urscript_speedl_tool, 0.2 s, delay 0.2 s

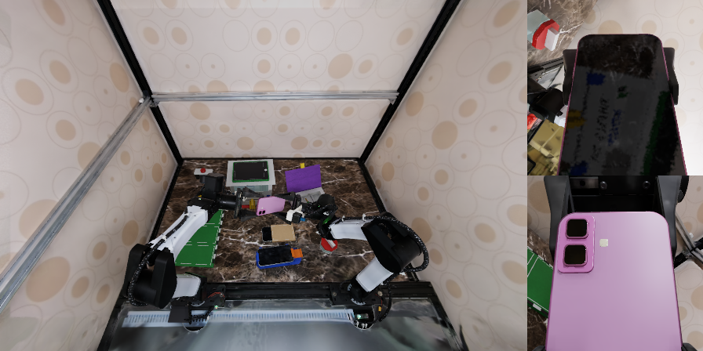R 53 666 409, -98 -7 17, 16 -77 62, 71. L -17 636 388, 98 21 1, 16 -78 60, 71. Camera 887, 0 76 64, 100 0 0

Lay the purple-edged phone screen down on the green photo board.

speedl(in_tool([0.002, -0.003, 0.002, 0.00, 0.00, 0.00]), a=5) # right
rq_move(89) # right
speedl(in_tool([0.000, 0.000, 0.000, 0.00, 0.00, 0.00]), a=5) # left
rq_move(0) # left
